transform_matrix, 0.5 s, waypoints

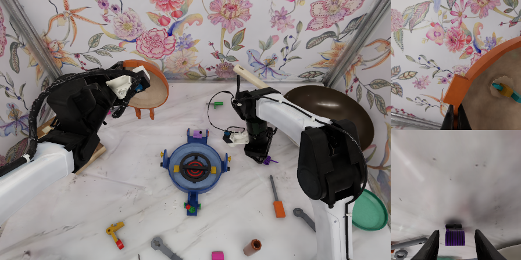R 386 -221 25, -11 -30 -95, 92 -39 2, 45. L 477 191 312, 98 -21 2, -7 -39 -92, 5. Camera 8 8 696, 58 -1 -81, 0 -100 1
right matrix: 0.374 0.920 -0.113 0.386 0.869 -0.391 -0.304 -0.221 -0.324 0.016 -0.946 0.025; gripper: 0.045
left matrix: -0.204 -0.068 0.977 0.477 -0.896 -0.389 -0.215 0.191 0.394 -0.919 0.018 0.312; gripper: 0.005

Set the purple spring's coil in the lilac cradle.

right matrix: 0.372 0.921 -0.113 0.381 0.869 -0.389 -0.307 -0.228 -0.326 0.016 -0.945 0.017; gripper: 0.046
left matrix: -0.202 -0.062 0.978 0.478 -0.897 -0.388 -0.210 0.191 0.393 -0.919 0.023 0.311; gripper: 0.000
